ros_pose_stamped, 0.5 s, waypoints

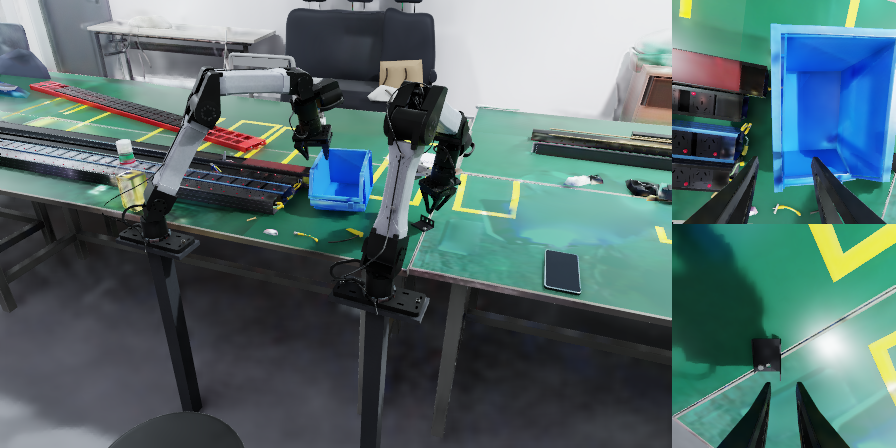R 360 -341 58, 9 14 -99, 87 -49 1, 28. L 381 18 145, 33 0 -94, 20 -98 7, 56. Camera -840 -568 689, 80 34 -50, 39 -92 0
right_pose: {position: {x: 0.3597, y: -0.3406, z: 0.0576}, orientation: {x: -0.860, y: -0.503, z: -0.075, w: 0.039}}
right_gripper: {position: 0.0278}
left_pose: {position: {x: 0.3812, y: 0.0180, z: 0.1449}, orientation: {x: 0.980, y: 0.104, z: 0.167, w: 0.020}}
left_gripper: {position: 0.0559}

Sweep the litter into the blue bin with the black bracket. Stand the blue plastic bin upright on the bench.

right_pose: {position: {x: 0.3611, y: -0.3293, z: 0.0301}, orientation: {x: -0.855, y: -0.512, z: -0.070, w: 0.047}}
right_gripper: {position: 0.0269}
left_pose: {position: {x: 0.3953, y: 0.0175, z: 0.1004}, orientation: {x: 0.980, y: 0.108, z: 0.165, w: 0.005}}
left_gripper: {position: 0.0557}
